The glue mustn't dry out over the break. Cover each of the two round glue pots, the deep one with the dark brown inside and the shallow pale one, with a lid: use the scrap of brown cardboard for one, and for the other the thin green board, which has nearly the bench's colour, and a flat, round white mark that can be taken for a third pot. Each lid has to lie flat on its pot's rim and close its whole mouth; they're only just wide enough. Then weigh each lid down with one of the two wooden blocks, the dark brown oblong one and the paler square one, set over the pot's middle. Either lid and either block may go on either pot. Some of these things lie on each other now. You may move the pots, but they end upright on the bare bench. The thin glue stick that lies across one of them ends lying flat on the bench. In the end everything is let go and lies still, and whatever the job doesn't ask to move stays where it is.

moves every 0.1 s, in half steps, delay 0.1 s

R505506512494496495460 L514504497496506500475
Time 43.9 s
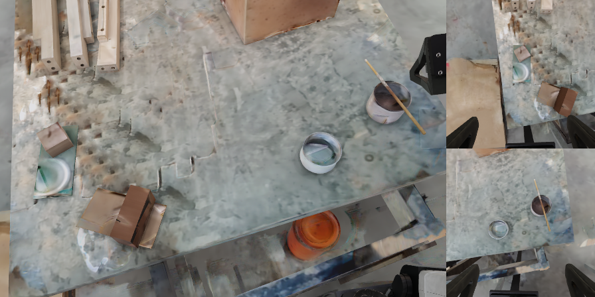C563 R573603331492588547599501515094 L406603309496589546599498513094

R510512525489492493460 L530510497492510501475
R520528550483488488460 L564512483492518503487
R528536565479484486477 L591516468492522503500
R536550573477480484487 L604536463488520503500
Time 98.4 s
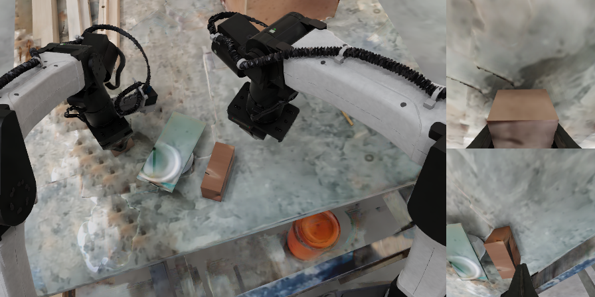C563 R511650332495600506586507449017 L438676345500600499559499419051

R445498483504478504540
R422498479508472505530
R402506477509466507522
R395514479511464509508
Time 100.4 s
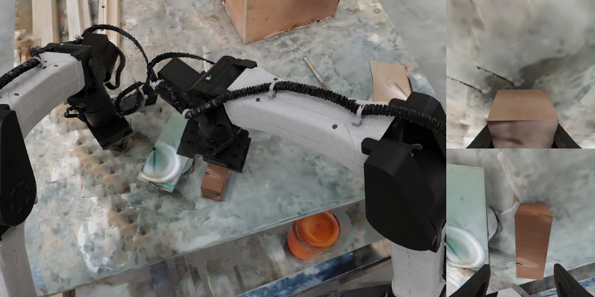C563 R490660324492599506596510474070 L438676345500600499559499419051

R504500500
hold
hold
hold
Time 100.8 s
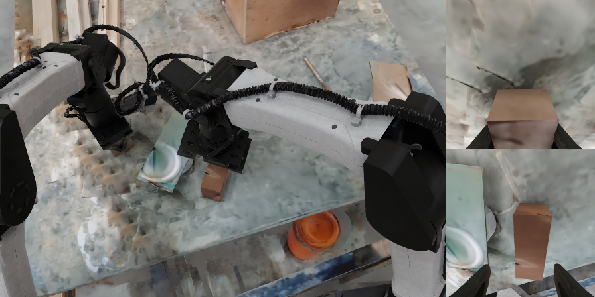C563 R491660324492599506596509474070 L438676345500600499559499419051

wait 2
R504510500498500496500
R506522501495500494500
R508540499493500489500
R508554497489500487500
R508554495489500487500
R506548495491500489500
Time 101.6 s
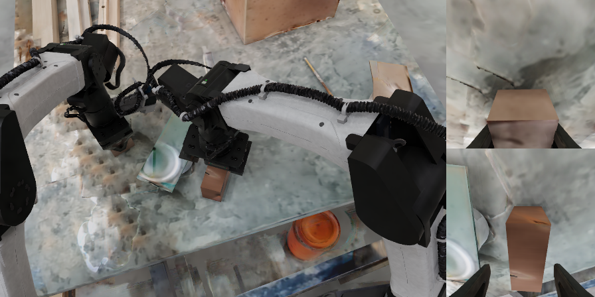C563 R492665324497600503596504473070 L438676345500600499559499419051

R504534496493500491500
R504526496495500494500
R502516498496500496500
R502510498
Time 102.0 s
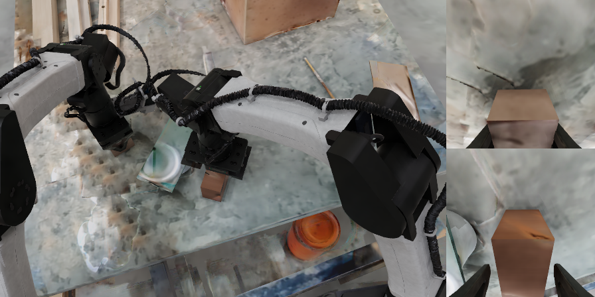C563 R492671324501600500596499473070 L438676345500600499559499419051

R500508498
R500506498
R500506498
R502508498
R500506498
R500504498
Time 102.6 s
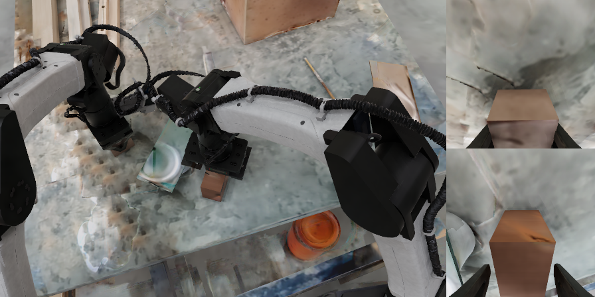C563 R492671324501600500596499473070 L438676345500600499559499419051

hold
hold
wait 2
R500498500500500500492
R500498500500500500492
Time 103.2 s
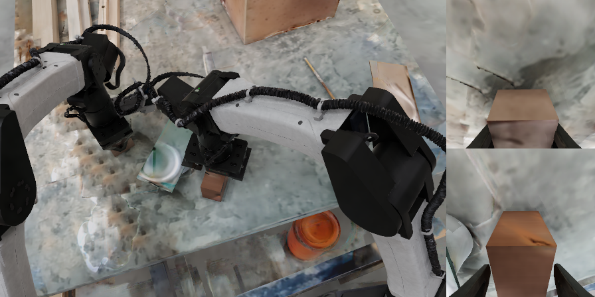C563 R493672324502600499596498473067 L438676345500600499559499419051

R500498500500500500484
R500498500500500500484
R500498500500500500484
R500498500500500500484
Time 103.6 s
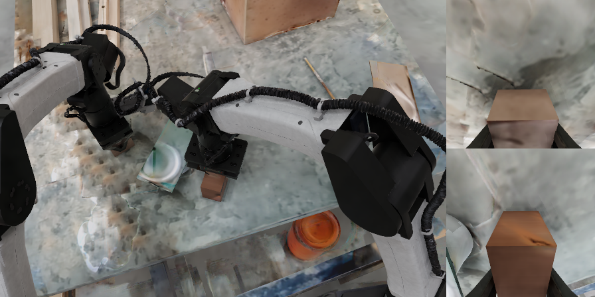C563 R493672324502600499596498473047 L438676345500600499559499419051

R500498500500500500484
R500498500500500500484
R500498500500500500492
R500498500500500500492
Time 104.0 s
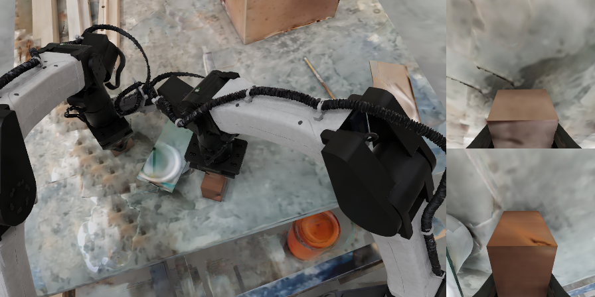C563 R493672324502600499596498473040 L438676345500600499559499419051

R494456503507500509492
R487412509516500519490
R511382517516514519490
R534356523517528518490
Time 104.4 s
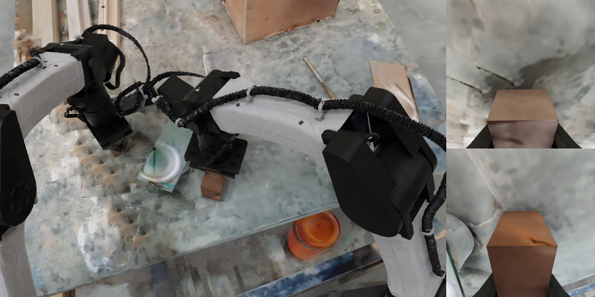C563 R492668324499600501596501473040 L438676345500600499559499419051

R575362537513542513490
R609384544509550509490
R633414544506552503490
R639434540504552500490
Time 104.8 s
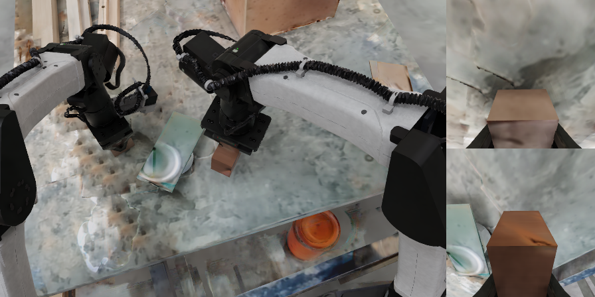C563 R505651333494600508588509452040 L438676345500600499559499419051

R640452532500548498490
R638460530500546498490
R636462532502544500490
R634462532504544500490
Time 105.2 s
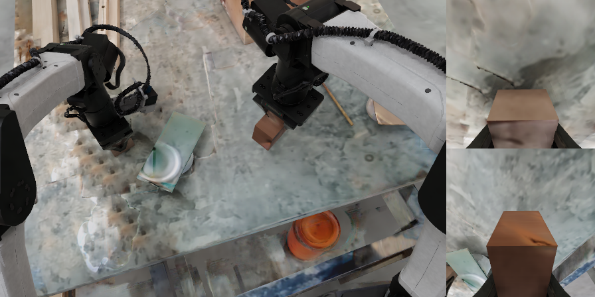C563 R527647342498600508572507431040 L438676345500600499559499419051

R634462534506542501490
R632462534506542501490
R629478537502540500490
R627490543498540500490
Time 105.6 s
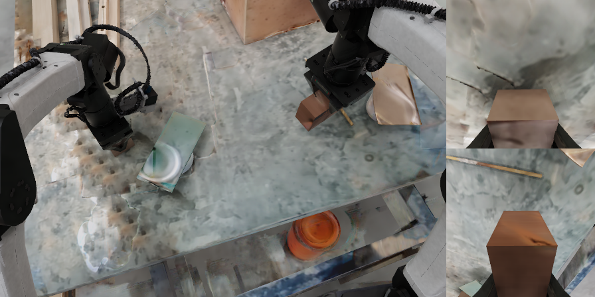C563 R547645349500600507556506417040 L438676345500600499559499419051

R624490549500540500490
R622496551500540502490
R622496547502542502490
R622492547504546502490
